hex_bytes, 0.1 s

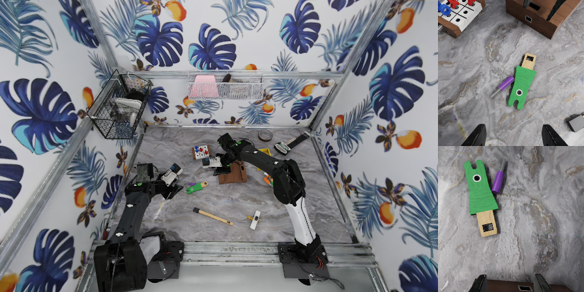R -21 820 499, -55 84 -1, -20 -12 97, 42. L -192 776 399, 51 71 49, 69 0 -72, 50. Camera 907, 0 78 63, 100 0 0

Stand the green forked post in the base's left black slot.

83381683E8387F37C38D0800800800800800800786
